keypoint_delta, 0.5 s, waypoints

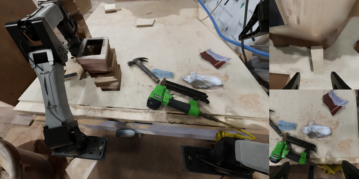R 335 156 270, 4 89 45, 99 1 -11, 92. L -328 383 522, 10 99 2, -16 0 99, 56. Camera 460, -4 82 57, 100 5 0

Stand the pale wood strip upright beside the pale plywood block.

R500500500 L508512506528494511541492505
